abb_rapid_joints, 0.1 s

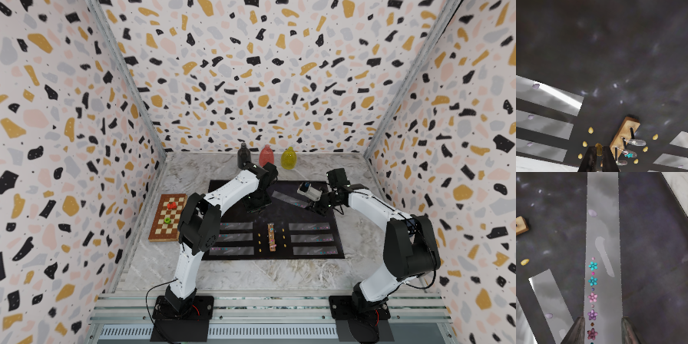R joints 10 96 64 -34 -25 -50, 358 -167 95, 30 49 -82, 90 -43 7, 31. L joints -37 122 106 -74 1 -59, 328 54 95, 1 -1 -100, 38 -93 2, 6. Camera -122 60 878, 65 -1 -76, 0 -100 1
T_ROB_R: MoveAbsJ [10.2,95.5,63.6,-33.9,-25.3,-50.0], vmax, fine, tool0;
T_ROB_R: g_MoveTo 30.6;
T_ROB_L: MoveAbsJ [-36.5,121.6,105.5,-73.5,0.5,-59.3], vmax, fine, tool0;
T_ROB_L: g_MoveTo 5.5;

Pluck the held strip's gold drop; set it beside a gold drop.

T_ROB_R: MoveAbsJ [-1.8,107.3,73.3,-52.2,-33.5,-87.9], vmax, fine, tool0;
T_ROB_R: g_MoveTo 20.1;
T_ROB_L: MoveAbsJ [-39.2,117.6,95.2,-64.0,0.2,-49.4], vmax, fine, tool0;
T_ROB_L: g_MoveTo 0.6;
